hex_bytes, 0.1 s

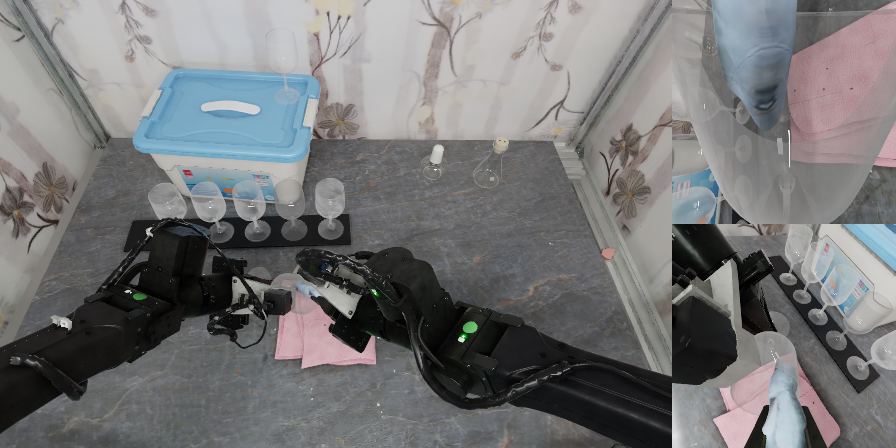R -22 548 267, -67 54 51, 49 -20 85, 21. L -116 611 312, 61 66 44, -7 60 -80, 7. Camera 712, -1 81 58, 100 1 0

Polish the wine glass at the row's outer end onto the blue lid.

80880E8007F37F2554FFF800800800800800800FFF
